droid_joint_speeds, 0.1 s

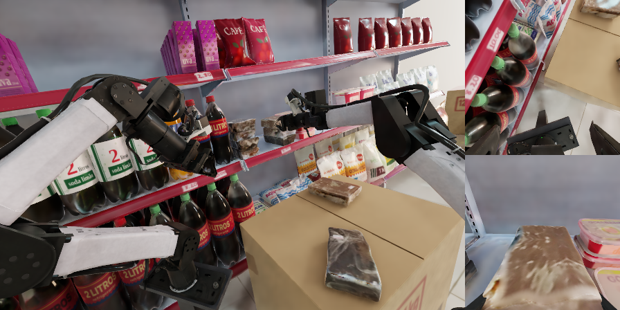R joints 30 144 133 5 -19 -2, 595 108 674, 65 75 -9, 75 -66 0, 77. L joints -16 36 66 -85 1 2, 121 263 659, 55 -18 -82, -31 -95 0, 91. Camera -252 -8 827, 87 40 -30, 36 -92 -18

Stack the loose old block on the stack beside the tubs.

[0.00, 0.01, 0.02, -0.02, 0.00, 0.00, 0.60, 0.00, 0.00, 0.00, 0.00, 0.00, 0.00, 0.00]
